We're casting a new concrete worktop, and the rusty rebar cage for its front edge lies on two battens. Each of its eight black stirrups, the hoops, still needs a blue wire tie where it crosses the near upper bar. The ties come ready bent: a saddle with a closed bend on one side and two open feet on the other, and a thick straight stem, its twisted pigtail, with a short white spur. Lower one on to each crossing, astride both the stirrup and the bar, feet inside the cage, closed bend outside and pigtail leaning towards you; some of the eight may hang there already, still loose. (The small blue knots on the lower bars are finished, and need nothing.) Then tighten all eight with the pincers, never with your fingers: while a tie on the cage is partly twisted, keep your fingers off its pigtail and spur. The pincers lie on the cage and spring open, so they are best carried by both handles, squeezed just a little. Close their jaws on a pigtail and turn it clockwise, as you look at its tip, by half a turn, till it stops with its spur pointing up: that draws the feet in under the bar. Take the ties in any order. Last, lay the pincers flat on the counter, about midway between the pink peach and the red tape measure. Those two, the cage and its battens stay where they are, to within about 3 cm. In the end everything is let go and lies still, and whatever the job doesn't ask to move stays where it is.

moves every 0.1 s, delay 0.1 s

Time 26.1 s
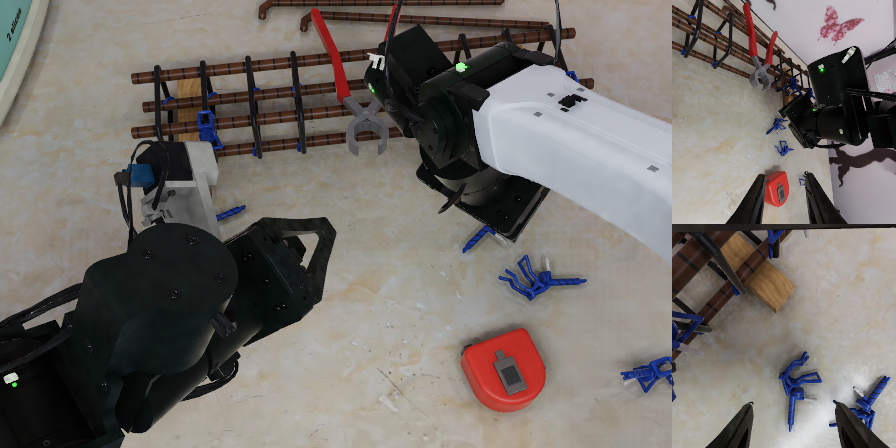C563 R539664344534590529576492436063 L496627315551546572566425501031

R504499493497502496500
R504499494497501497500
R503499495498501497500
R503499497
hold
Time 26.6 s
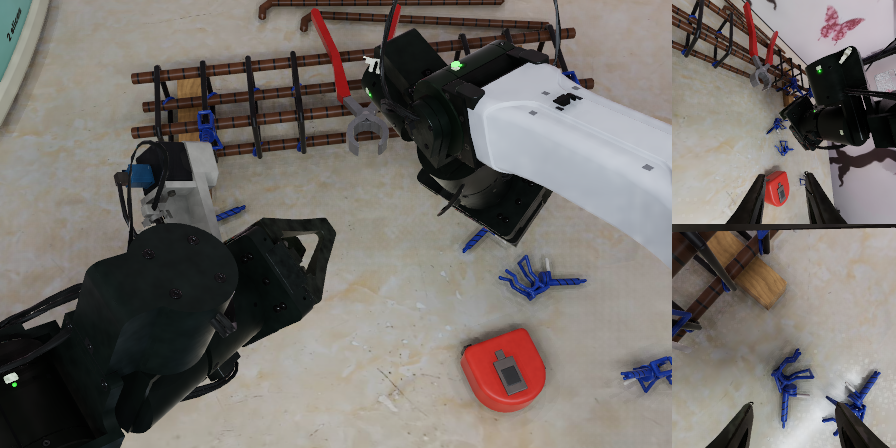C563 R540663342537589526575488435063 L495627315551547572566425501031

hold
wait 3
R503513502
R506525503
R510534504
R512536506
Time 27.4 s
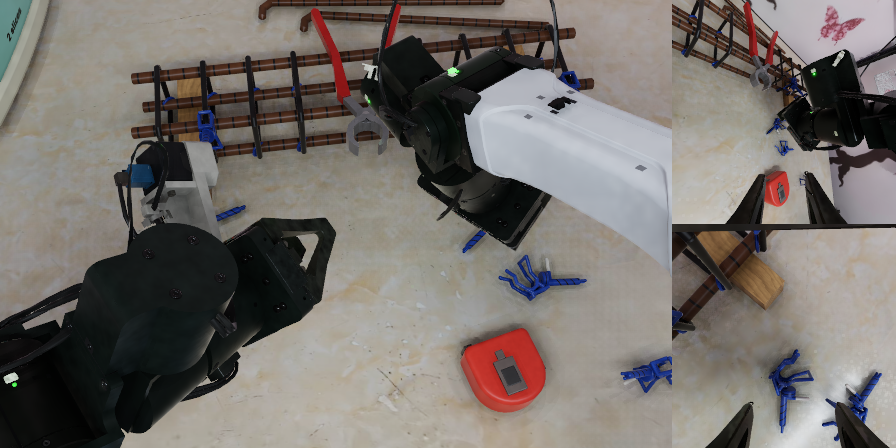C563 R540668342538589526574487435063 L495627315551547572566425501031

R511527508
R509519510
R506510507502498502493
R504507504501498501493
R505505501
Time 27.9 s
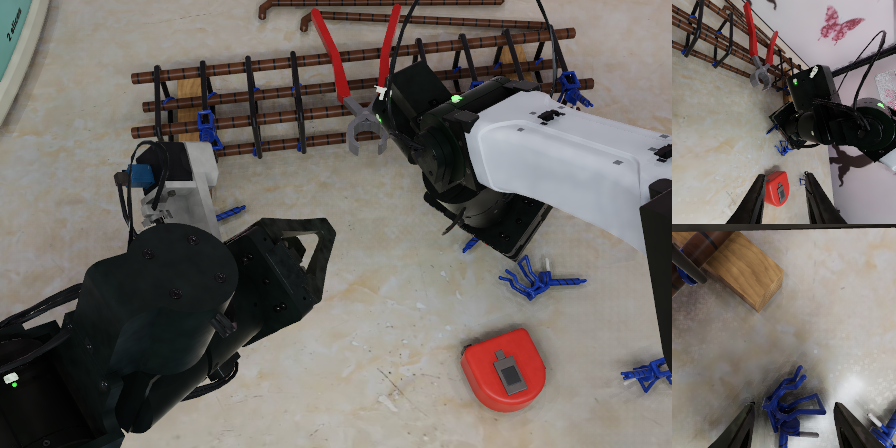C563 R542675344538589526575488435057 L495627315551547572566425501031

R504503502
R505503500
R505502500
R505502499499500500471
R504501499499500500471
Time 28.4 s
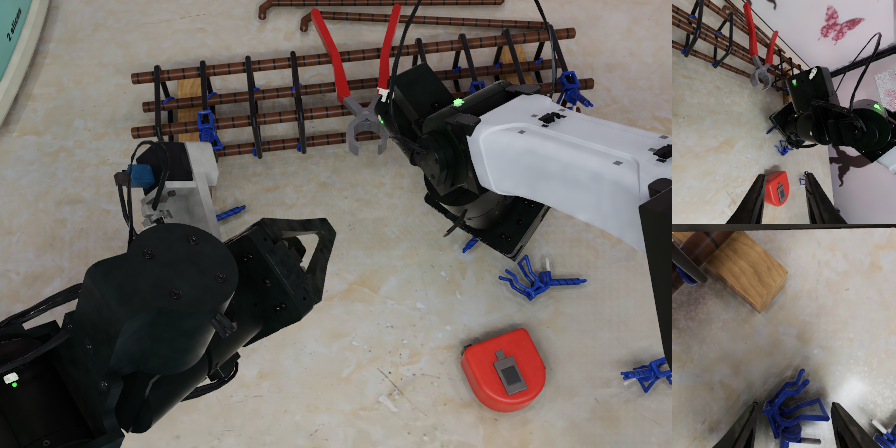C563 R543675344537589527575488435044 L496627315551547572566425501031

R503501499499500500485
R502501498499500500485
R501501498499500500485
R501501498
R501501498
R501501498
R501501498
R501495498
R501489498
R499474497499500501490
R496459496
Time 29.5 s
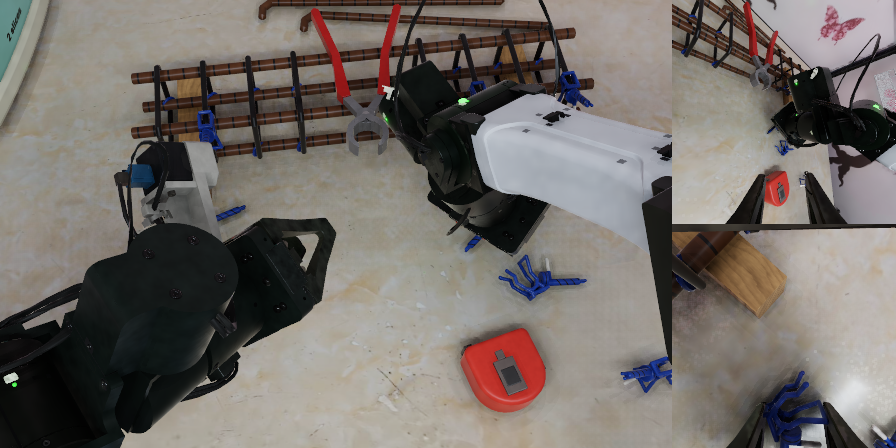C563 R545675343539589525575485435044 L496627315551547572566425501031

R482450494501500511490
R468446494504500520490
R458450488504499527490
R453455486502499530490
R447460484502499531490
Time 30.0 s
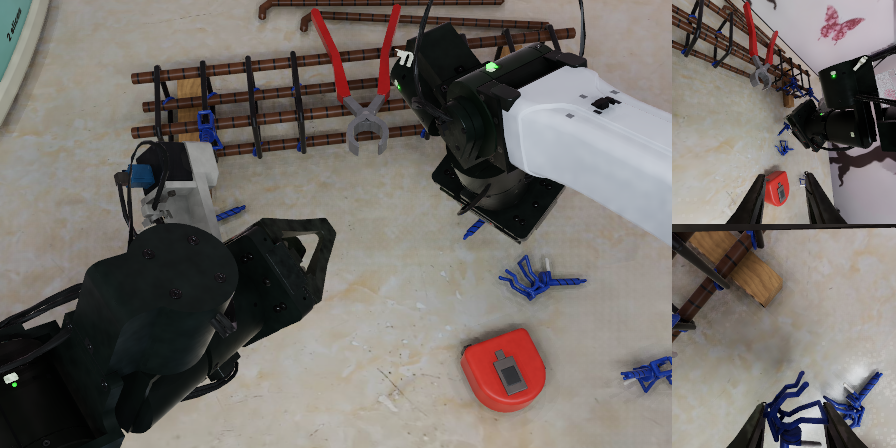C563 R539661341522594526576500435044 L496627315551547572566425501031

R444461482501499532490
R443460482501499533490
R443458482502499534490
R444458483502499534490
R443458483502499534490
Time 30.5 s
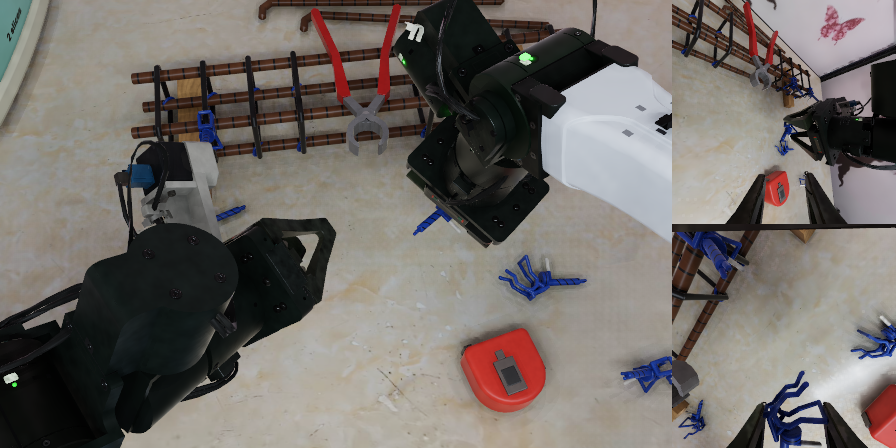C563 R524650334490596525572524435044 L496627315551547572566425501031

R442457483502498535490
R441456484503498535490
R454463489503499527490
R466470495503499520490
R476477500503499513490
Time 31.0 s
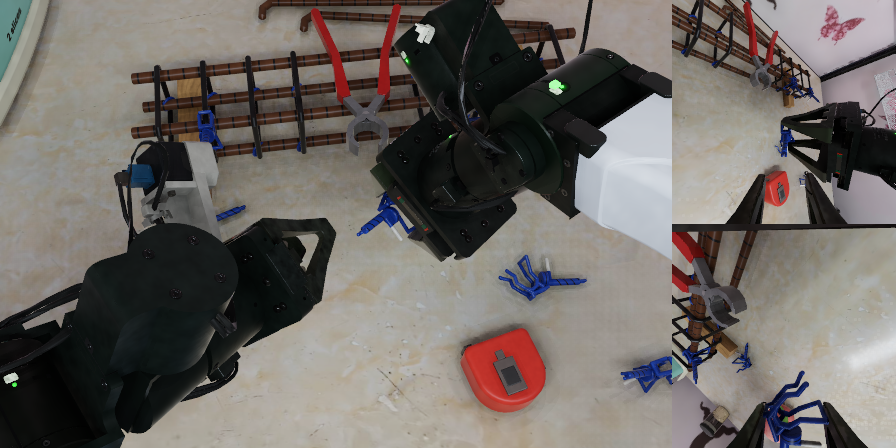C563 R511641328463590525562544435044 L496627315551547572566425501031

R482481500503499510490
R484482500504499508490
R485482501504498507490
R487484500504498506490
R491487501503499505490
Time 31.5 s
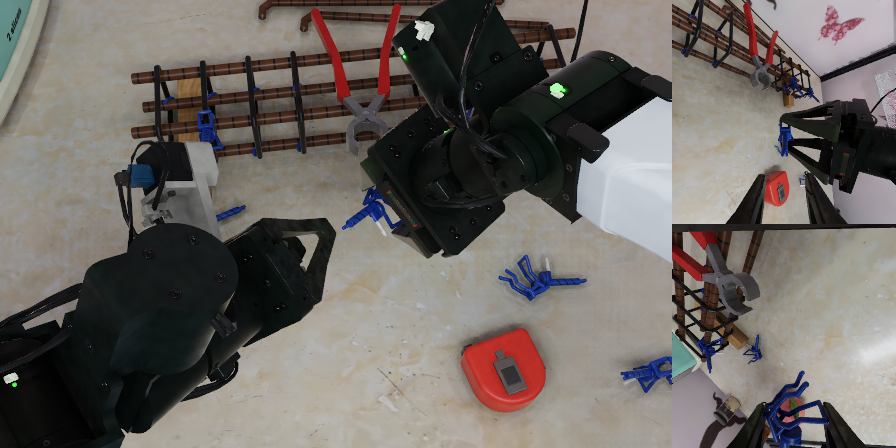C563 R508639328459587526560547435044 L496627315551547572566425501031

R494490502502500503490
R497494502
R498496502
R499498501
hold
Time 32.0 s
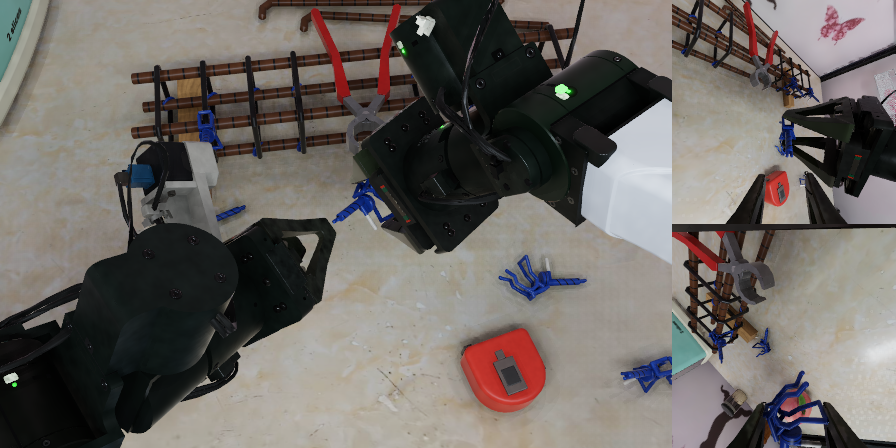C563 R507637329456585528558551436044 L496627315551547572566425501031

hold
hold
L508503508
L516506517
L520508523
L521501526
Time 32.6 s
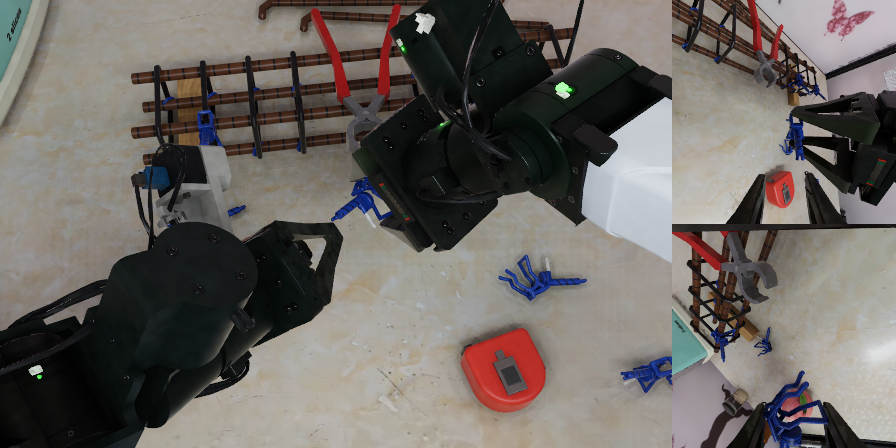C563 R506637329456585528558551437044 L499634316549552570570429503031

L517490523504500495500
L514484520505500495500
R501502499 L509482515505500495493
R501502499 L506481513505499495493
R501502499 L503482512505499496500
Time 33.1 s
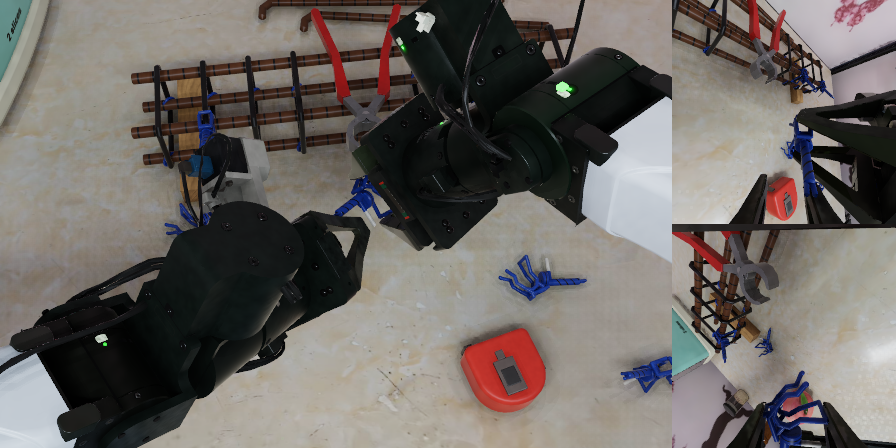C563 R506636329456585528558551436044 L503636320551551569569428503025

R501502499 L501483512505498497500
R501502499 L501484512504498497500
R501502499 L501484512504498497500
R501503498 L501484511504498497476
R502505497 L500487509504498497476
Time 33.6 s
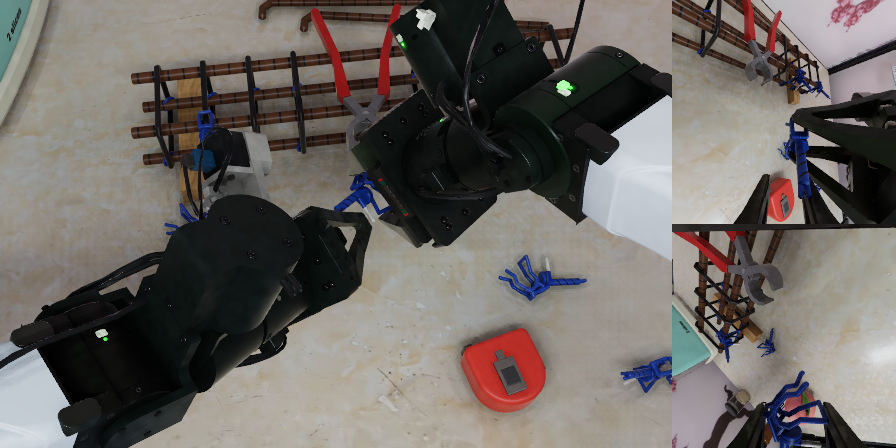C563 R506635330455584530557553437044 L504633321553550569568426501010

R502506495 L497492507503497499491
R503507494497499498490 L495498506502497500500
R504507494497499498490 L496498505502497500500
R503506494497499498490 L496498505502497500500
R503507494497499498490 L496498505501497500500
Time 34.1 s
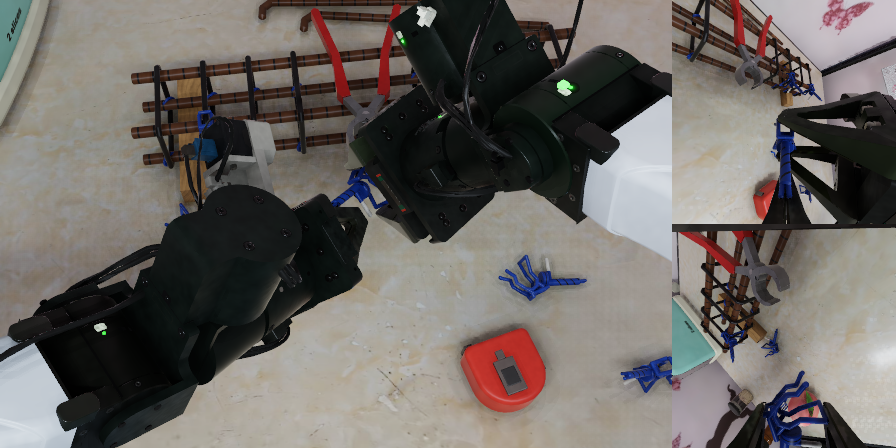C563 R506635330455584531557554438044 L504632322554548569567426500000

R503506495497499498490 L496498504501497500500
R503506495497499498490 L496498504501497500500
R503506495497499498490 L496499504
R503506495497499498490 L497499504
R503506495497499498490 L497498504
R503506494497499498525 L496498504
R503506494497499498525 L496498504
R502505496498499499519 L498500502
R496497507504500502500 L509505489497505500500
R493494512506501503500 L512508485496508501500
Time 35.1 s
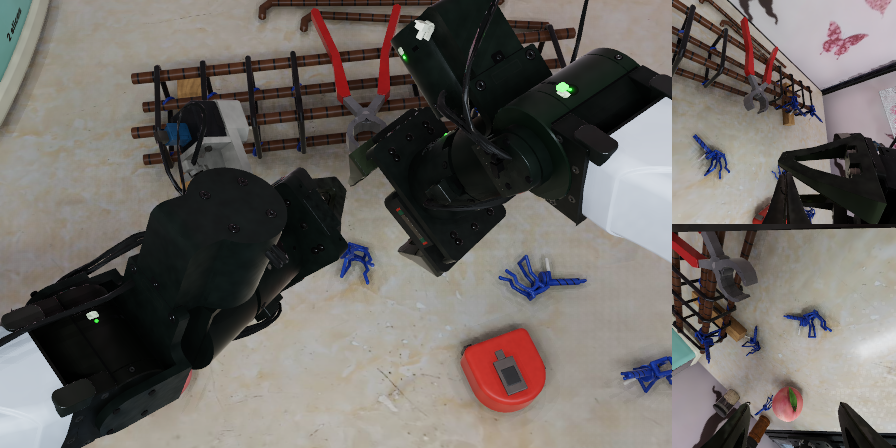C563 R508638326458588523561545435068 L500629327547544577566425503000

R493493512506501503500 L511508485496508501500
R496490510505501503500 L508508488496506501500
R499488506504501503500 L504508492497504501500
R508478499503500502500 L501506495497502501500
R516466494504499502500 L500504497
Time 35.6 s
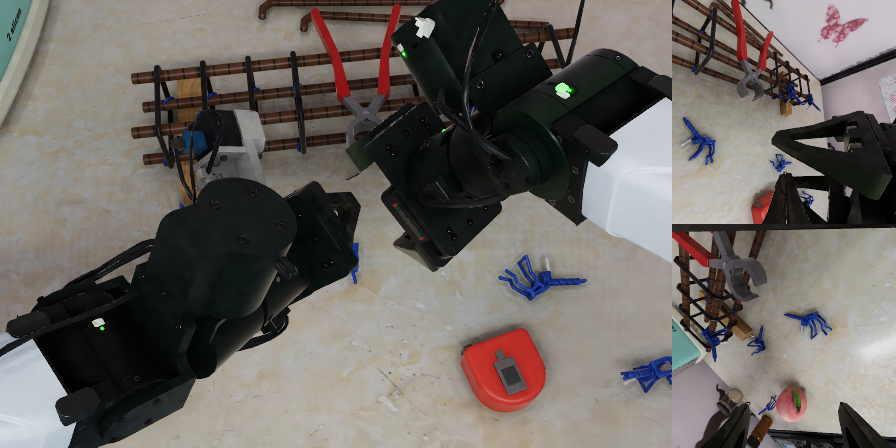C563 R507638327457587525560548436068 L503631324551546572566425501000

R519461492504499502500 L499503498
R516463494509493503494 L496504504500499503500
R512473497513486503494 L494505510501499505500
R509485497515481502493 L494504510501499505500
R507493498516478502500 L496502508501499504500
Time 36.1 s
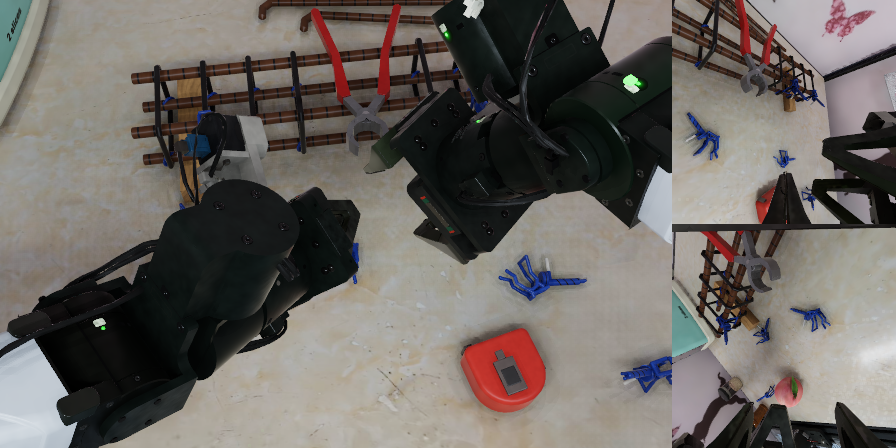C563 R512630324453584527566553447061 L503633324550549571569427502000

R505492500518477503495 L497499507
R503488502521476504500 L498498506
R502486502523476504494 L498498506
R501485502524476505500 L497498506
R501485503525477504495 L497498505
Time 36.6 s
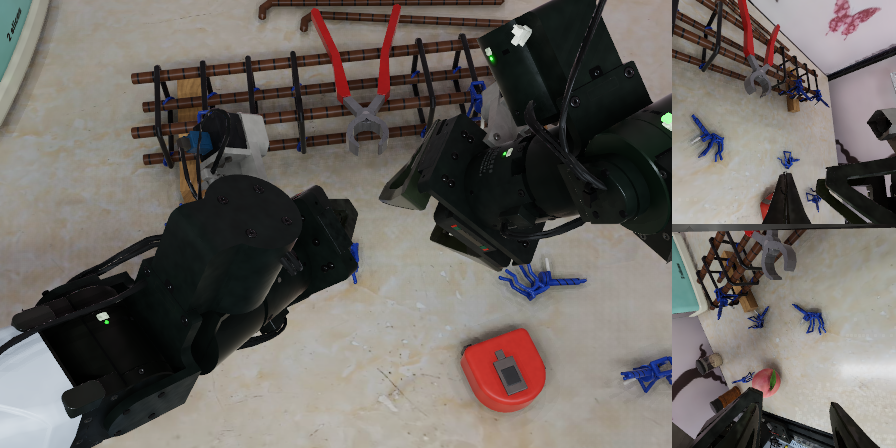C563 R514632322445579526577560477053 L502633324550550571570428502000

R501486504525478504500 L498498504
R501486504526478504495 L499499502
R501485504526478504500
R501485503527478504494
R501484503528479504500
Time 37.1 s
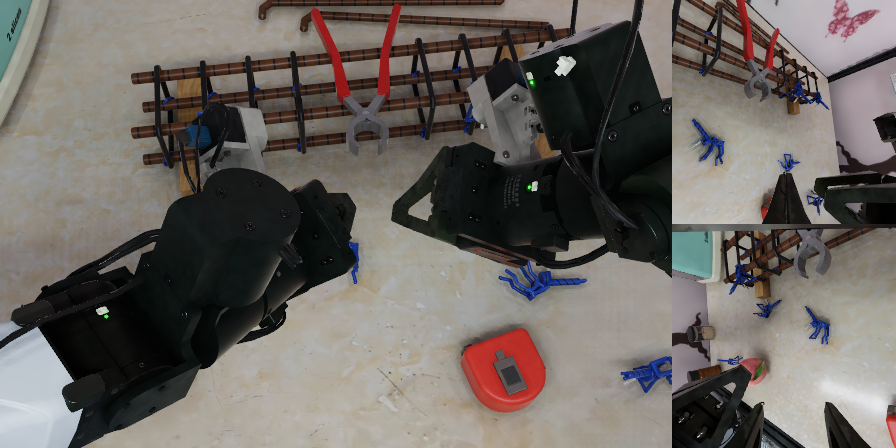C563 R516633321437572528577562512045 L502633325549549572570429501000

R501485502528479504495
R500484503529479503500
R500484504529480503495
R500484503530480503500
R501484502530481503494 L496497511501498508500
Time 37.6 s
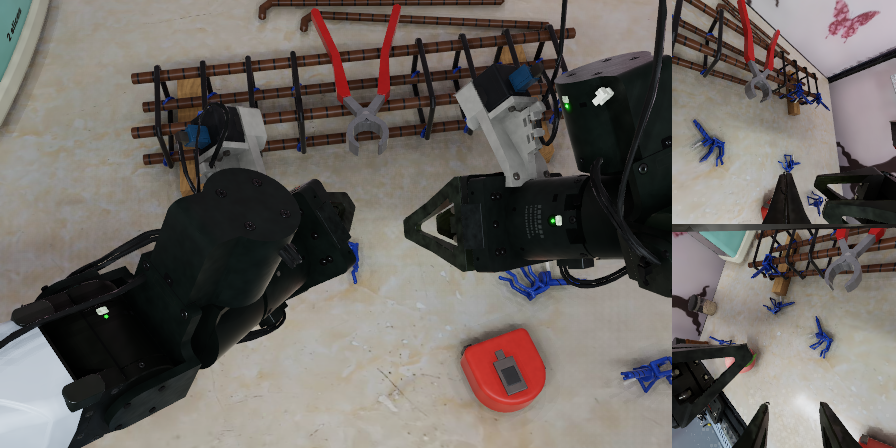C563 R517635320430565530570554546038 L502633325549549572570429501000

R501483502530481503500 L493494521502497515500
R501483502531481502495 L490492530502496522500
R501483503531482502500 L487496530502496525500
R501484502531482502500 L484504528500495528500
R501484501531483502500 L482511526500495530500
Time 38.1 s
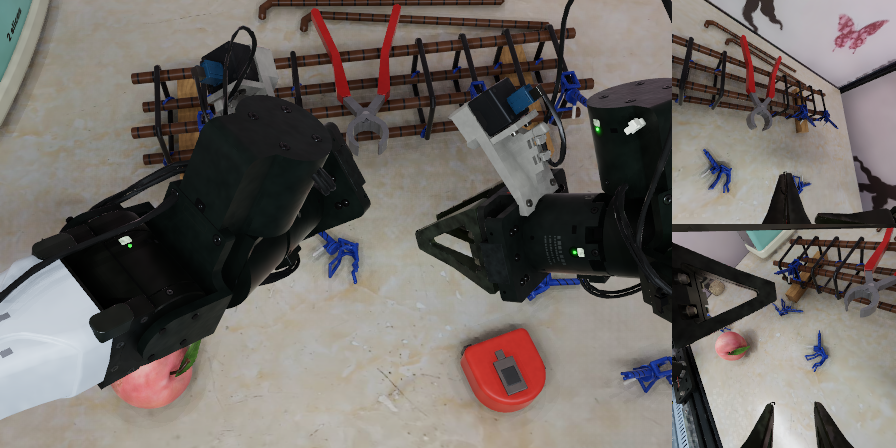C563 R519636319424557532557536573031 L501627337534554577583444503000

R501484501532483502500 L482515526499495531500
R501483500532483502500 L481516526500495531500
R501483501532484501500 L481518527500495531500
R502483501532484501500 L481519527501495530500
R502484500532485501500 L481519527501494530500
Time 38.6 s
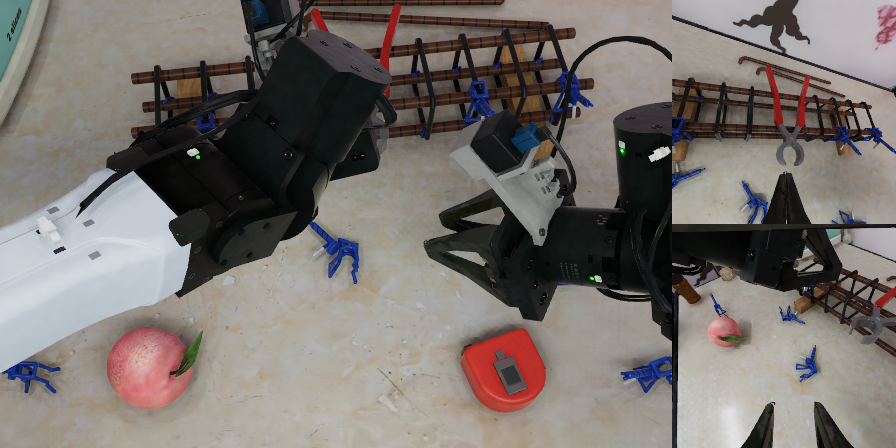C563 R520636319419548533542510590031 L497632350509561579597475508000

R502484500530486501500 L482517525501495528500
R501484499525489501500 L485512518501496522500
R501483499526489501500 L487507509500497515500
R502485499528488501500 L491503502500498509500
R503487499530488500500 L494501500500499505500
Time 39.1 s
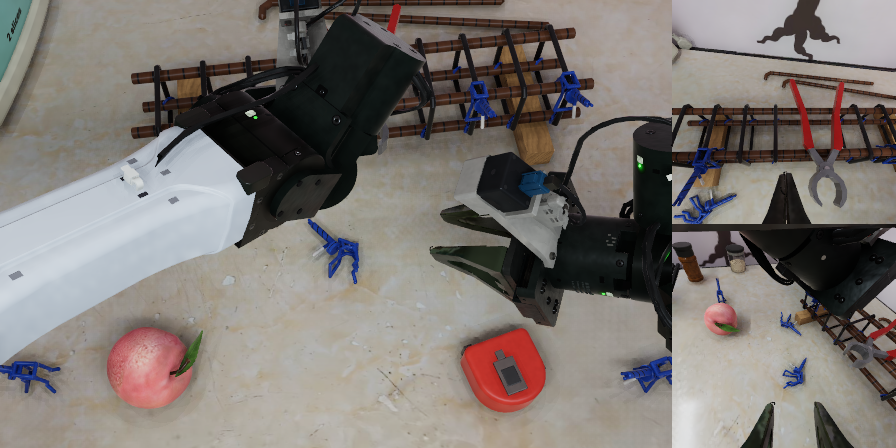C563 R521636318415541533529483594031 L493636357492560580599498511000

R503487499531487500500 L496502499500499503500
R503487498532487500500 L497503499
R503486498532487500500 L497503499
R503488497532488499500 L497503499
R503488498532488499500 L498503499
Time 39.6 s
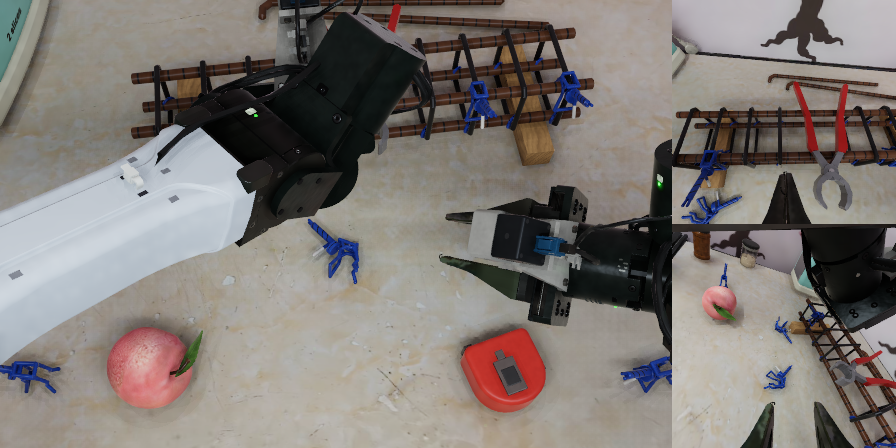C563 R523637318412533533515453587031 L493636357491559580599500512000

R503489498532489499500 L499503499
R503490498532489499500 L499503499
R503491497532489498500 L500503499
R503492498532490498500 L500503499
R504492498532490498500 L500503499
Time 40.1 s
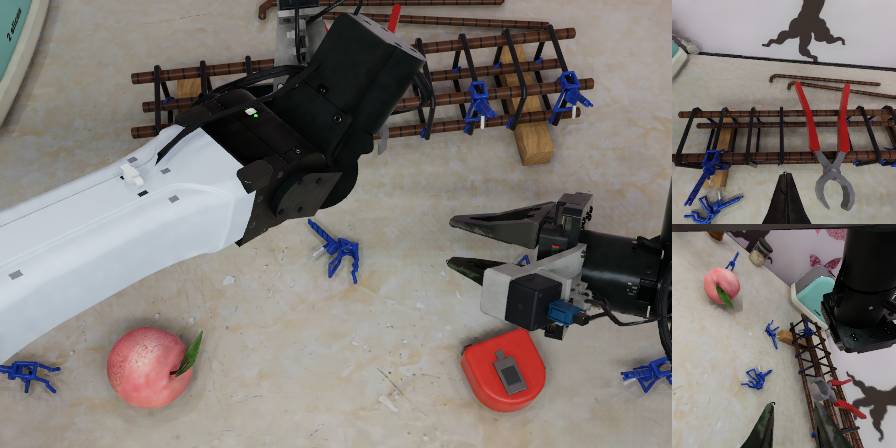C563 R524637317409525532502425566031 L492636357490559580599500512000

R504493497531490498500 L500502499
R504493497531491497500 L500502499
R504493497532491497500 L500502499
R504494496532491497500 L500502499
R505495497531492497500 L500502499
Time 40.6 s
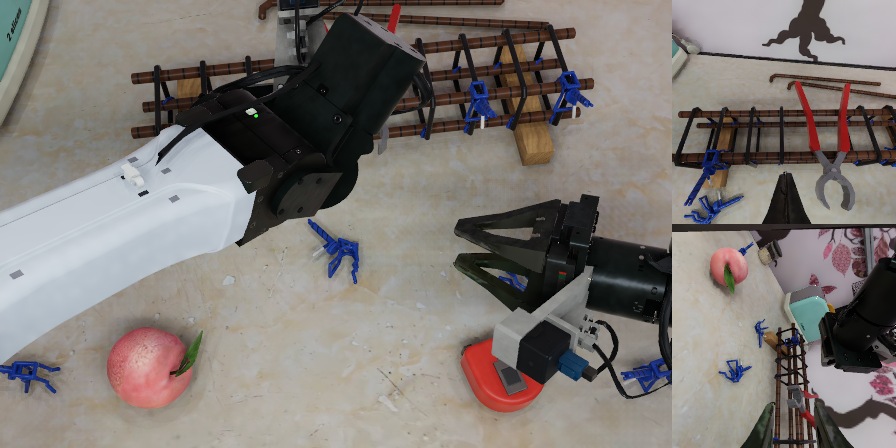C563 R525637317407519531493407536031 L492636357490559580599500512000

R505494496531492497500 L500502499
R505494496531492497500
R503494497523494499500
R502494498515496500500
R502493498509497501500
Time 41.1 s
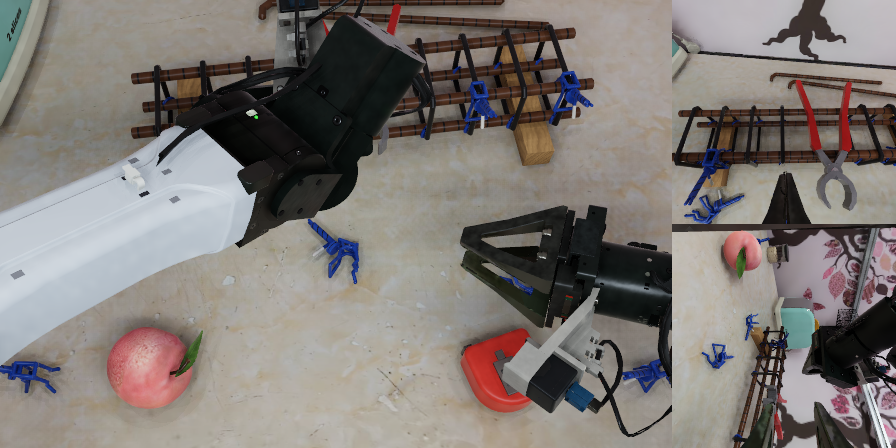C563 R526637316405514528487401507031 L492637357490560580599501512000

R502493499506498501500
R502495499503499501500
R502497500
R502498500
R502498500
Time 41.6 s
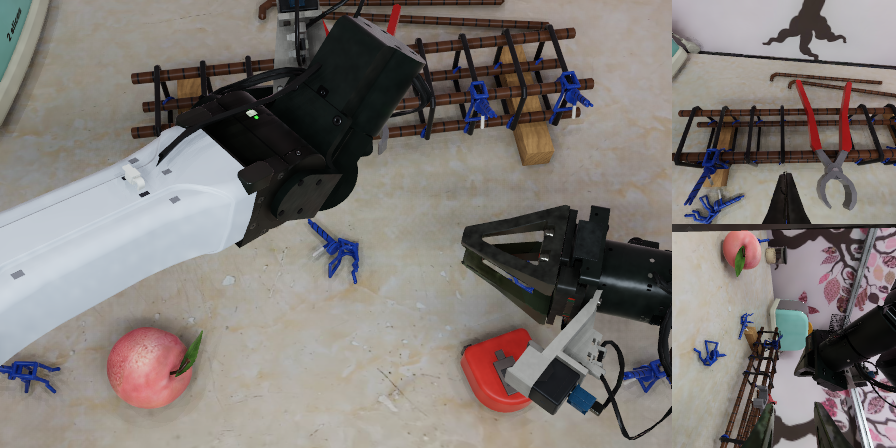C563 R526636316405512528488401501031 L492637357490560580599501512000

R501500499
hold
hold
hold
hold
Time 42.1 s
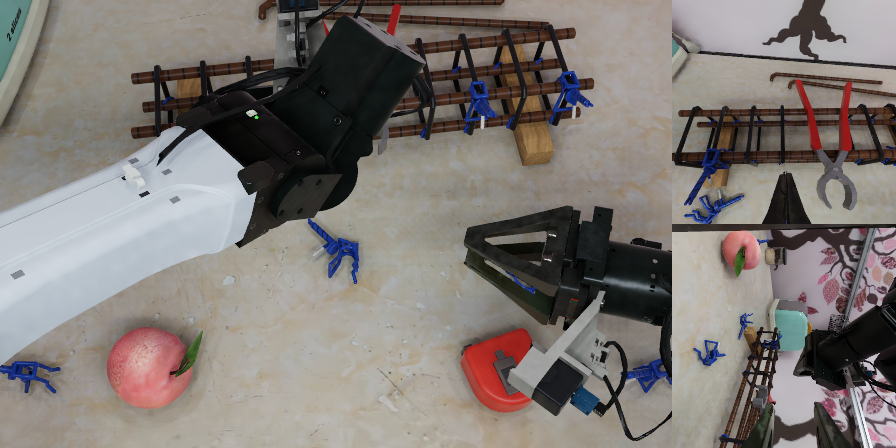C563 R526636316405512527488401502031 L492637357490560580599501512000

hold
R497502503493505499533 L498497494495504495530
R494506505487510499533 L495494488490509491530
R492509508482515498518 L493491482486513487521
R491512509478517497500 L493480479486515483500
R493515511476520497500 L496474477486517481500
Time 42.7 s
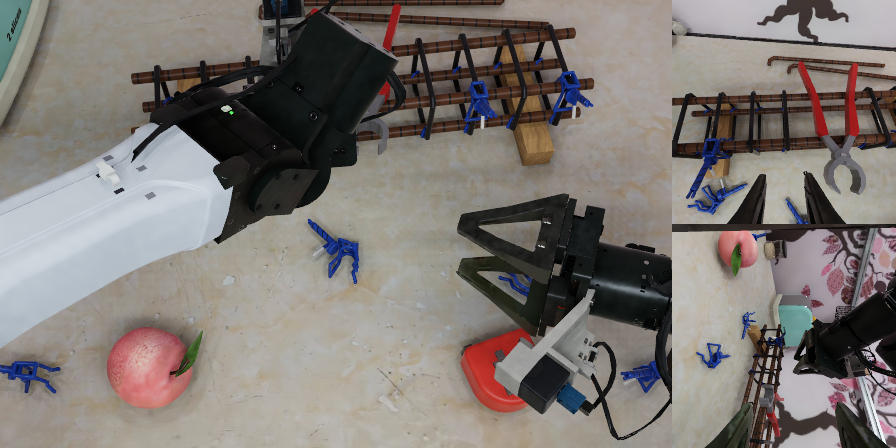C563 R524637316407516533488402514063 L489638353499569572600495506030

R494516513475521497500 L500477474485519481500
R495516514475522497500 L501482472484520481500
R495515515475522496500 L501486470483520482500
R495511516477522496500 L501485469483520482500
R495508517478522497500 L502483469484521481500
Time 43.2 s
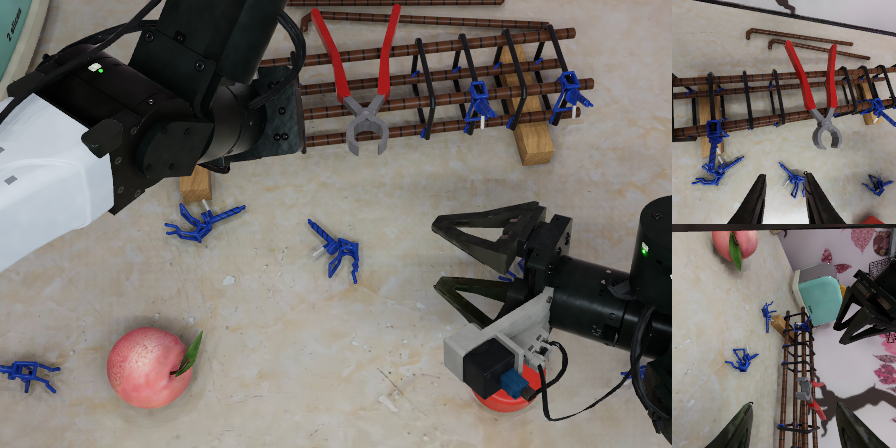C563 R520643318416532544490411545063 L485634347525579556596474493030

R496509516478522497500 L502480468484521481500
R496510515478522497500 L502477468485521480500
R496511514477522496500 L503474467485521479500
R495513513477521496500 L505469468487521478500
R496514512477521496500 L505466469488521478500
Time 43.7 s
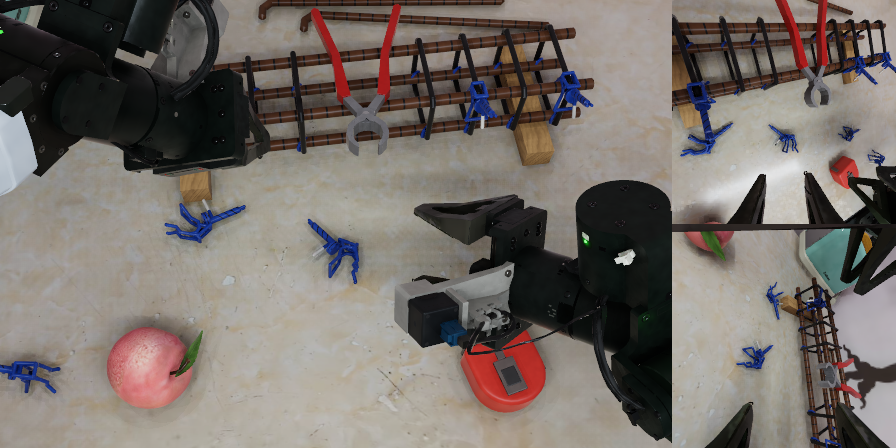C563 R517646321428547551500427568063 L481633338547583531588455486030

R496515511477521496500 L505466468488521478500
R496514510477521496500 L503468467487521478500
R495513510477521496500 L503472467486521478500
R495513509477521496500 L502476467484521478500
R495513508477520496500 L502477467483520478500
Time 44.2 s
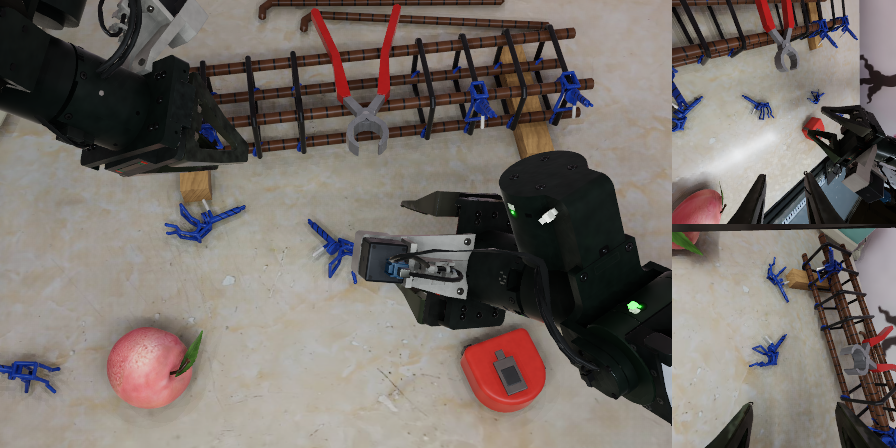C563 R514650324442564550515448584063 L478627331567574506574435480030

R496514506477520496500 L504478473488516482500
R496514505478520496500 L506479479493511486500
R495513504478519496500 L507480484497507489500
R494513503478519495500 L507481490499504490500
R494513503477519495500 L506482494500503492500
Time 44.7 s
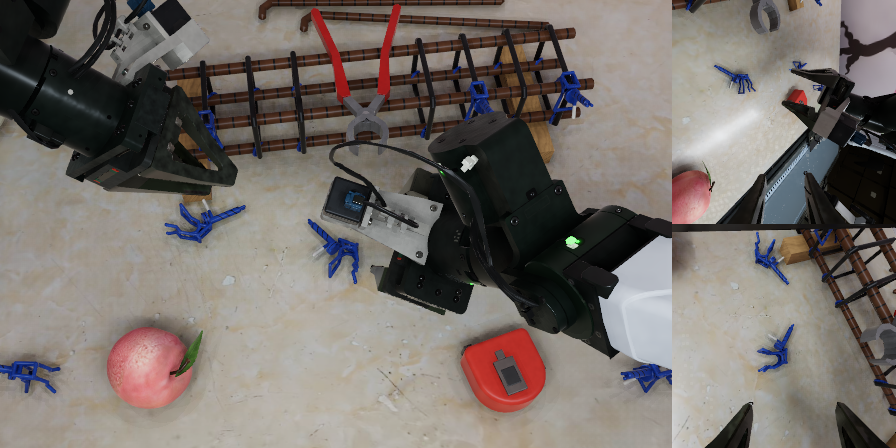C563 R511655327454579542534472590063 L478625325573567490565426480030

R494513502477518495500 L506483496501502492500
R495514500477518495500 L504485497501501493500
R495514499477518495500 L503490498500500495500
R495514498478517495500 L501493498
R495512496480514496500 L501495499
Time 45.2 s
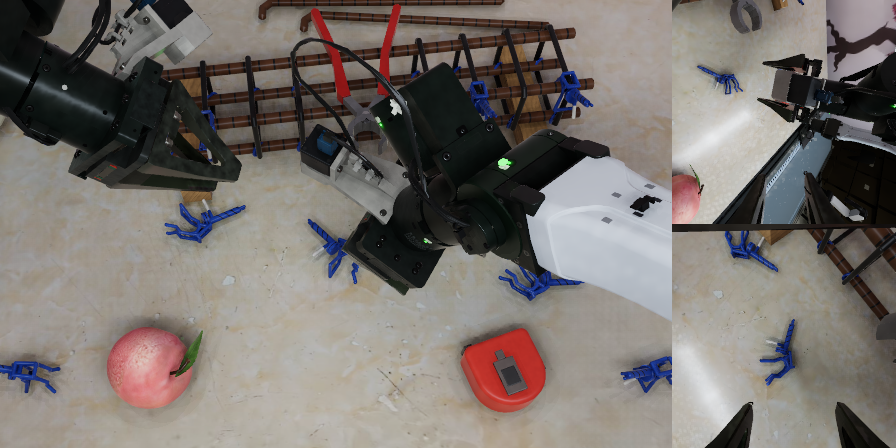C563 R507658331465589528553494585063 L479622324578562489559422479030

R496511494482512496500 L500496499
R496509494483510497500 L499497500
R495508495484510497500 L499497500
R494508496484510497500 L499498500
R496507495487507497500
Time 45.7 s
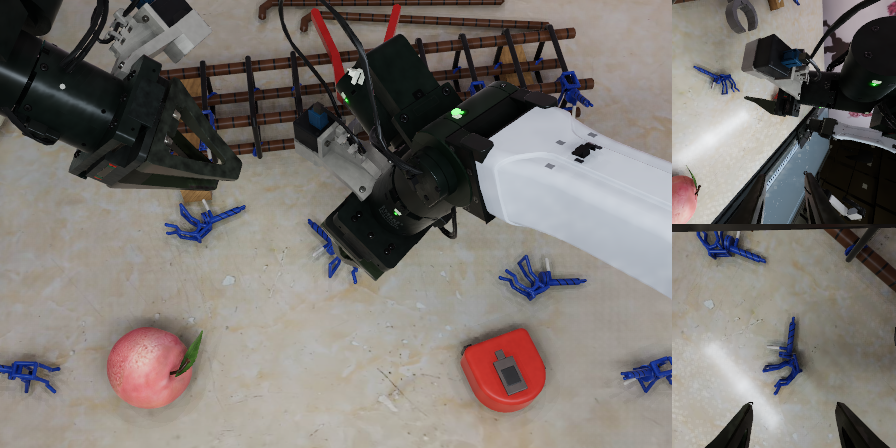C563 R505661332470594516565508576063 L479621324578562489559422479030

R499506495491504498500
R501504494494502498500
R500502495496500498500
R499502496
R498501498
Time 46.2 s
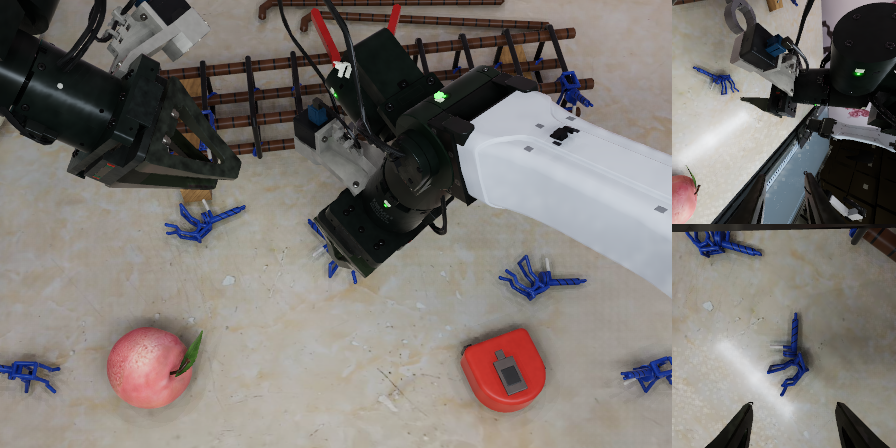C563 R505662330472595511568512572064 L479621324578562490559422479030

R499502499
hold
hold
hold
hold
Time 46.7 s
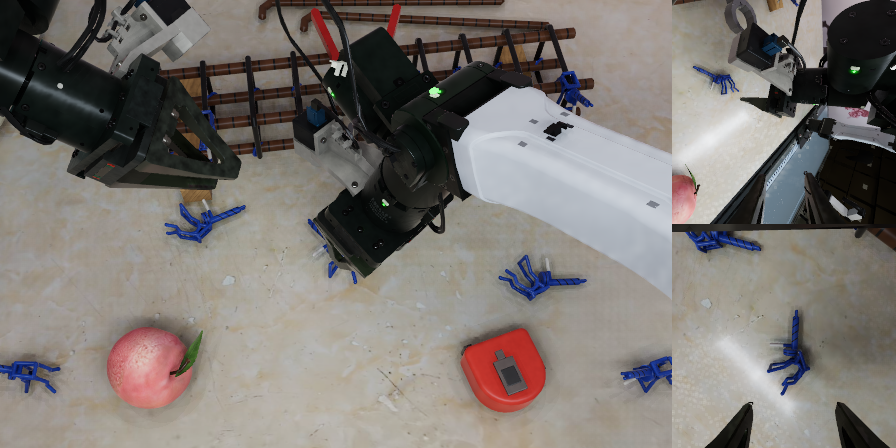C563 R505663330473596509568512572064 L479621324578562490559422479030

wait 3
R495513501
R491526502501498500500
R488534503
R488538501
R490529501
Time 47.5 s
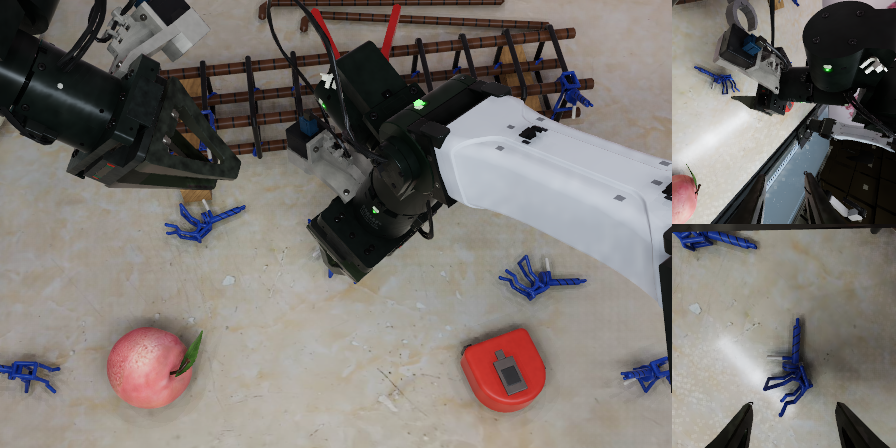C563 R502671331474596508568513573064 L479621324578562490559422479030

R492520502
R495510502502499502493
R498506501502499501493
R499505498501500500495
R500505497
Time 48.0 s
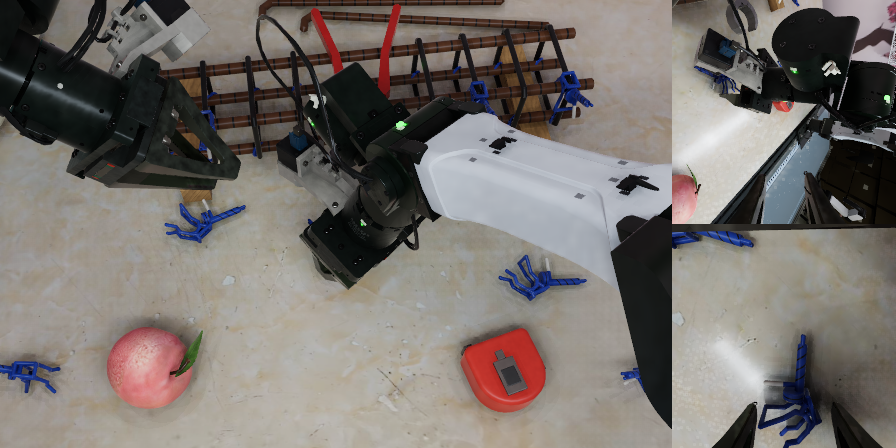C563 R500674332472596509567512573057 L479621324578562490559422479030

R501505497
R501505496
R501504497500500500472
R501503498500500500472
R501502497499500500484
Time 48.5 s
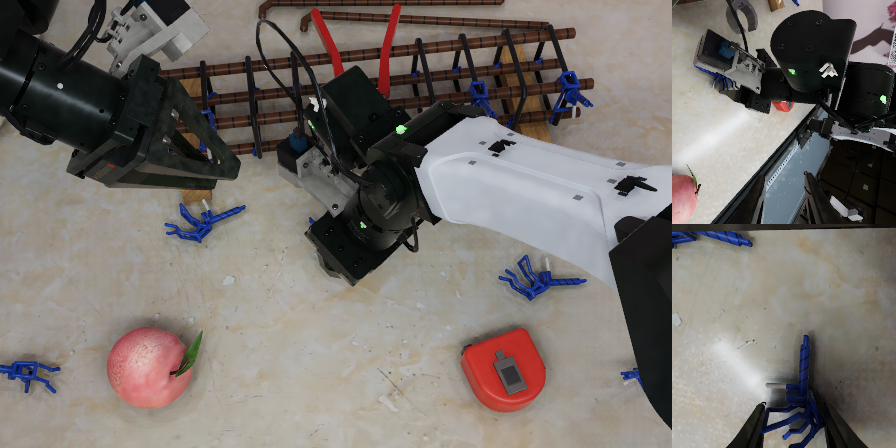C563 R500675332472595510567512574044 L479621324578562490559422479030

R502502496499500499485
R502502496499500499485
R502503496
R502503496
R503503496
R503503496
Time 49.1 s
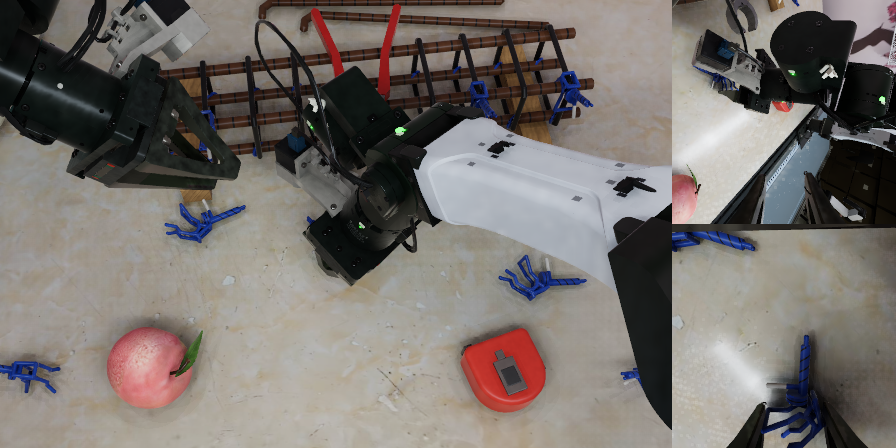C563 R500675332471595511566512574044 L479621324578562490559422479030

R503503496
R503497496
R503491496
R505476495499499499490
R506461493
R505461494
R508453491507493506490
R513451487512487511490
R519450480515482513490 L512503503
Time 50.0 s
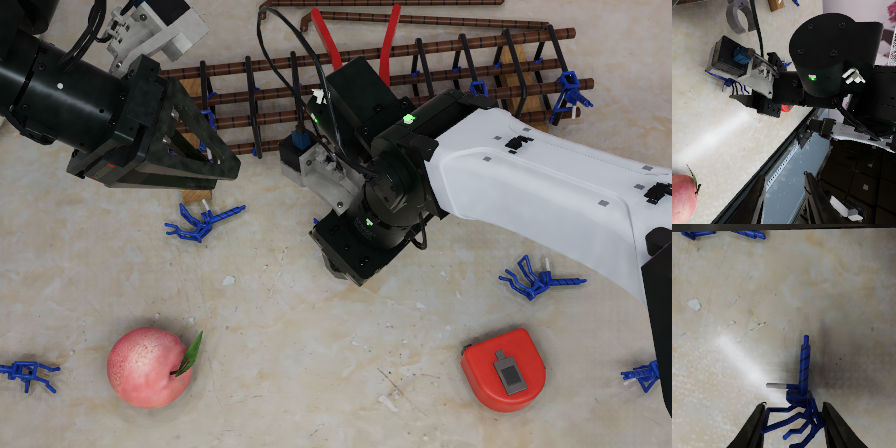C563 R504668327472595509563512577044 L479621324578562490559422479030

R518449483518480516490 L523507507
R510460496515485513490 L521507507
R510462496516485513490 L528510509
R510462493517483514490 L530513513
R510469492513486512490 L525512512
